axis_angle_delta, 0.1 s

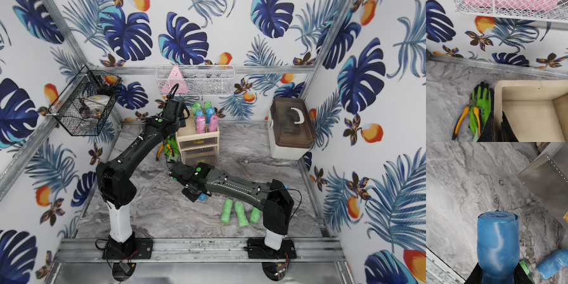R 207 22 143, 27 14 -95, 78 -62 13, 27. L 521 129 274, 81 15 -57, 18 -98 -1, 8. Camera -116 -58 886, 62 0 -78, 0 -100 0

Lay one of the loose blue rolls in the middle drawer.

right position: 3.1 -1.5 4.5; rotation: -0.12 -0.34 0.93 16.0; gripper: 0.0
left position: 0.0 0.0 0.0; gripper: 0.0
